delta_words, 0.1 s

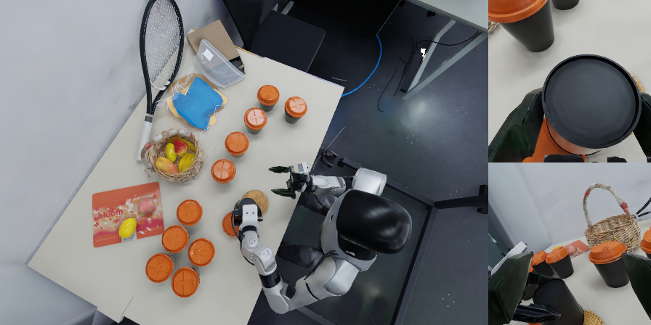R 98 789 155, -97 -23 6, -4 42 91, 81. L 13 882 79, -8 62 78, 100 9 2, 64. Camera 955, 0 96 27, 100 0 0

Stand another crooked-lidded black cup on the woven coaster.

R right 0 open 1 L up 2 near 1 tipaway 0 close 7
